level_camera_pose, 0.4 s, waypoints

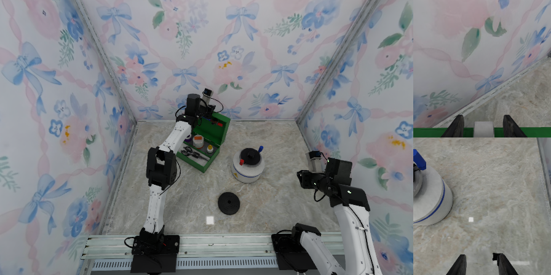R 425 684 332, -1 76 65, 100 0 1, 34. L 29 637 719, 53 32 79, 83 1 -56, 43. Camera 902, 1 79 61, 100 -1 0
R606671333499576565600500501034 L507659430553532579583501444043

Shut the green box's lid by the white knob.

R606671333499576565600500501035 L507662430552534579583500445042
